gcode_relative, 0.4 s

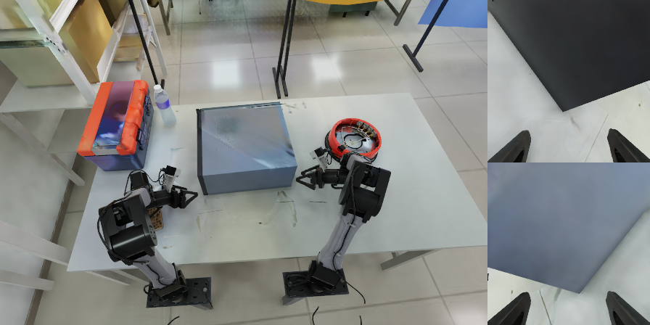R 381 -244 70, 30 86 -40, 65 -50 -58, 75. L 341 205 66, 41 -76 -51, -56 -65 52, 76. Camera -106 10 956, 54 -2 -84, -6 -100 -1

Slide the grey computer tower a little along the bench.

T1 G91 G1 X0.0 Y0.0 Z0.0 A0.0 B0.0 C0.0 S75.1
T2 G91 G1 X4.8 Y-8.2 Z-1.9 A-2.7 B2.0 C-0.4 S75.4
